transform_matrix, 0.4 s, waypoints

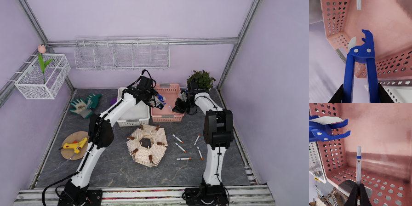R 455 -182 95, 23 58 -78, -9 -78 -61, 6. L 543 -60 136, 59 -40 -70, -39 62 -68, 46. Camera -136 -53 874, 64 -1 -77, -2 -100 0
right matrix: 0.970 -0.091 0.226 0.455 -0.209 -0.784 0.585 -0.182 0.124 -0.614 -0.779 0.095; gripper: 0.006
left matrix: -0.703 -0.395 0.592 0.543 -0.680 0.616 -0.396 -0.060 -0.209 -0.681 -0.702 0.136; gripper: 0.046

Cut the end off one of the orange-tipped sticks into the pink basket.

right matrix: 0.968 -0.088 0.233 0.455 -0.212 -0.784 0.583 -0.183 0.132 -0.614 -0.778 0.099; gripper: 0.000
left matrix: -0.721 -0.372 0.584 0.540 -0.662 0.617 -0.425 -0.073 -0.202 -0.694 -0.691 0.126; gripper: 0.044
